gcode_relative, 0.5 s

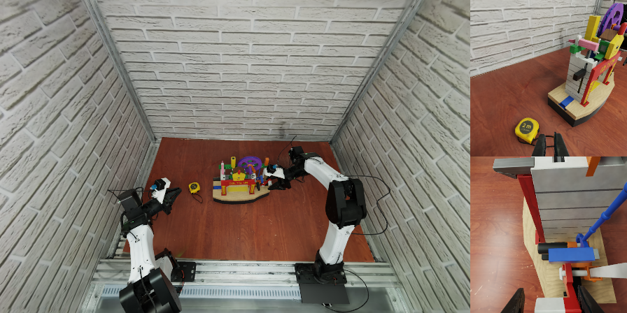R 358 -121 117, -6 73 -68, 100 7 -2, 50. L 268 288 202, 75 -62 -24, -63 -77 3, 8. Camera -107 56 915, 62 -1 -79, 1 -100 2

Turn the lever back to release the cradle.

T1 G91 G1 X0.1 Y-0.3 Z0.1 A0.4 B-0.1 C0.1 S49.8
T2 G91 G1 X-0.3 Y-0.3 Z0.5 A-0.1 B0.0 C0.1 S8.0
